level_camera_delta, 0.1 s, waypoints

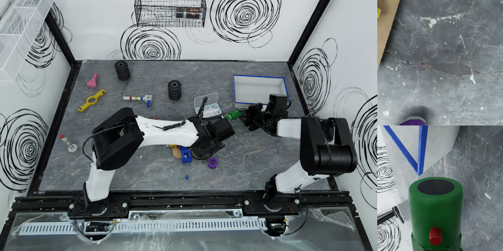R 237 774 557, -53 55 64, 14 80 -58, 26. L 106 802 393, 25 93 27, 77 -36 53, 56. Camera 860, 2 85 53, 100 -3 0

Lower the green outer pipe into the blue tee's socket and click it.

R500499501500500500487 L518466526512496482501
